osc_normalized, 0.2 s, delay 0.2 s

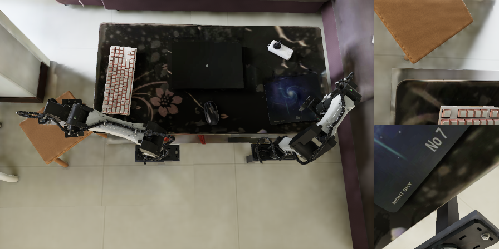R 142 -404 150, -6 10 -99, -70 -72 -3, 93. L 115 601 244, 24 41 -88, 96 5 29, 94. Camera -147 198 1299, 22 -5 -98, -1 -100 4

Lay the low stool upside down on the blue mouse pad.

[-0.118, -0.121, 0.065, -0.077, -0.032, -0.103, -0.99, -0.113, 0.046, -0.023, -0.011, -0.026, 0.130, -1.00]
